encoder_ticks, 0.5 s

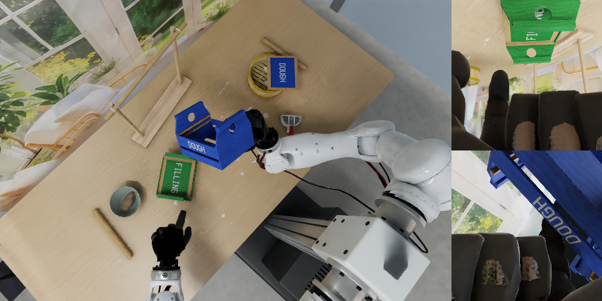R joints -77 -63 35 -92 -37 -6 -81, 411 -37 369, 23 86 45, -61 49 -62, 44, tips -14 -125 180, -6 -190 185, 3 -140 115, 13 -136 104, 23 -130 90. L joints 54 0 -9 -109 37 -12 36, 346 239 190, -10 -59 -80, 92 -36 14, 24, tips -26 135 182, -25 180 184, -9 137 114, 2 136 103, 13 133 91. Camera 287 129 1130, 12 -16 -98, -75 -66 1
1175,1333,2451,1003,1628,1983,1127,44,-14,-125,180,-6,-190,185,3,-140,115,13,-136,104,23,-130,90,2660,2046,1946,810,2474,1910,2457,24,-26,135,182,-25,180,184,-9,137,114,2,136,103,13,133,91

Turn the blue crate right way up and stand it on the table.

1130,1390,2501,984,1448,2058,1182,25,-14,-125,180,-7,-190,185,3,-140,115,13,-136,104,23,-130,90,2653,2049,1939,796,2461,1905,2433,26,-26,135,182,-25,180,184,-9,137,114,2,136,103,13,133,91
